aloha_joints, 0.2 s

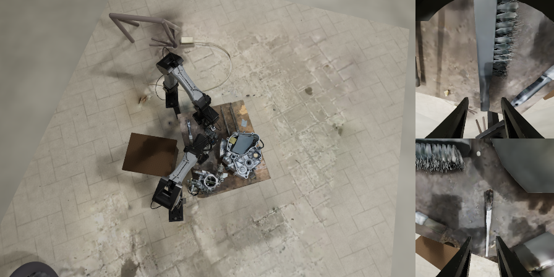R joints 59 90 55 -44 4 22, 164 -89 496, 15 12 -98, 60 -80 -1, 40. L joints -49 97 62 -56 0 9, 188 127 495, -1 1 -100, -85 -53 0, 57. Camera 180 -331 1798, 2 25 -97, 100 -7 0
[-0.851, 1.693, 1.090, -0.980, -0.003, 0.157, 0.62, 1.030, 1.576, 0.953, -0.761, 0.067, 0.386, 0.43]

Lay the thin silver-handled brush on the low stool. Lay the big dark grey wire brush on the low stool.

[-0.847, 1.710, 1.052, -0.927, -0.004, 0.161, 0.61, 1.028, 1.609, 0.900, -0.713, 0.068, 0.393, 0.44]
